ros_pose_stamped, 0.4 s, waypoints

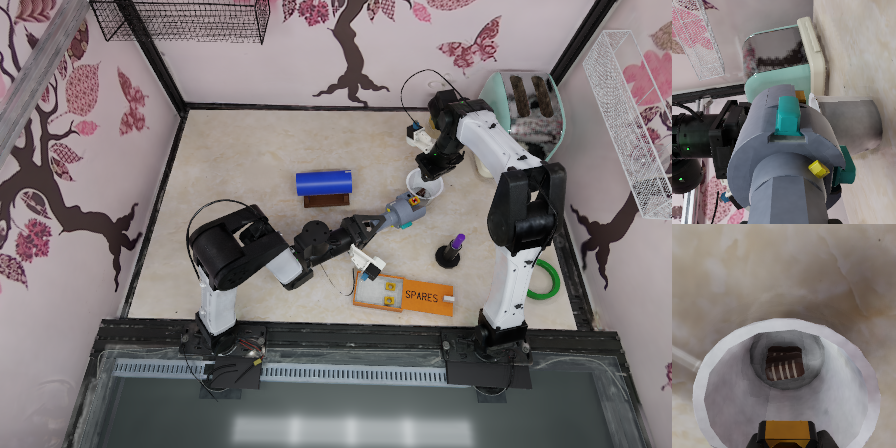R 414 -194 106, 9 10 -99, 55 -84 -3, 23. L 264 -56 118, 50 -86 -7, 9 14 -99, 34. Camera -130 20 875, 46 3 -89, 3 -100 -2
right_pose: {position: {x: 0.4137, y: -0.1938, z: 0.1065}, orientation: {x: -0.957, y: -0.284, z: -0.058, w: 0.034}}
right_gripper: {position: 0.0227}
left_pose: {position: {x: 0.2645, y: -0.0563, z: 0.1183}, orientation: {x: -0.137, y: 0.720, z: -0.643, w: 0.223}}
left_gripper: {position: 0.0338}

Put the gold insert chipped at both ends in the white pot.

right_pose: {position: {x: 0.4158, y: -0.1939, z: 0.1035}, orientation: {x: -0.956, y: -0.284, z: -0.058, w: 0.043}}
right_gripper: {position: 0.0000}
left_pose: {position: {x: 0.2645, y: -0.0563, z: 0.1180}, orientation: {x: -0.136, y: 0.719, z: -0.643, w: 0.224}}
left_gripper: {position: 0.0000}
